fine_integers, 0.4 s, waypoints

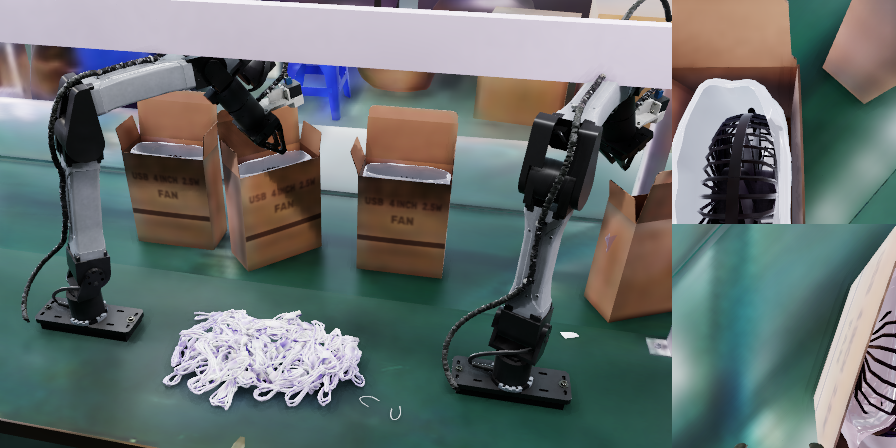R 344 -568 296, 40 -27 -88, -70 -70 -11, 26. L 309 97 277, 40 -41 -82, -71 -70 -1, 25. Camera -869 -282 869, 83 18 -54, 21 -98 0
34365,-56814,29627,27166,-11692,7451,2578,30939,9684,27719,25783,-10855,8146,2548

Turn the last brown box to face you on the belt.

34378,-61554,28371,25393,-14398,6999,2640,30939,9684,27719,25782,-10852,8151,2610
